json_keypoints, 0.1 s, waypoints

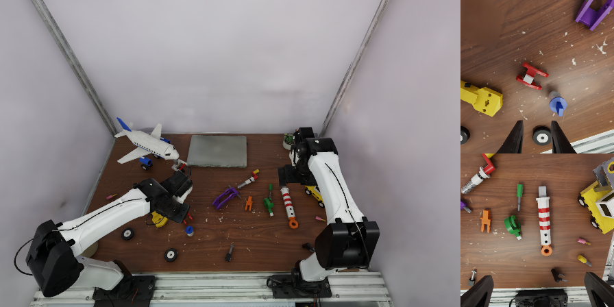R 295 -294 212, 15 -1 -99, 0 -100 1, 95. L 220 128 120, 20 -8 -98, -40 -92 0, 31. Camera -120 -53 896, 63 -1 -78, -1 -100 1
{"right": {"points": [276.6, -293.3, 330.1, 294.9, -236.5, 211.2, 294.6, -351.3, 211.8]}, "left": {"points": [195.8, 138.4, 237.3, 210.3, 105.1, 120.1, 230.4, 151.7, 120.4]}}

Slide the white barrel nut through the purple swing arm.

{"right": {"points": [277.1, -294.0, 330.0, 294.8, -236.6, 211.2, 294.4, -351.4, 211.3]}, "left": {"points": [181.0, 130.3, 228.4, 201.4, 96.1, 112.5, 219.8, 142.8, 112.8]}}
